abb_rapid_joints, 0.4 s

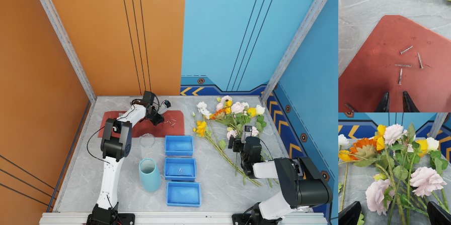R joints 3 90 20 45 11 2, 380 -314 84, 90 -14 -41, -13 -99 6, 94. L joints -15 136 109 -35 21 38, 528 106 44, 32 -46 -83, -84 -54 -3, 19. Camera -121 55 900, 63 1 -77, 0 -100 -1
T_ROB_R: MoveAbsJ [3.1,90.5,20.4,45.0,11.0,1.9], vmax, fine, tool0;
T_ROB_R: g_MoveTo 94.0;
T_ROB_L: MoveAbsJ [-14.6,136.3,108.5,-35.2,21.5,38.4], vmax, fine, tool0;
T_ROB_L: g_MoveTo 19.4;

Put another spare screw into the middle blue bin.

T_ROB_L: MoveAbsJ [-14.6,137.2,108.1,-32.5,23.6,39.3], vmax, fine, tool0;
T_ROB_L: g_MoveTo 19.9;
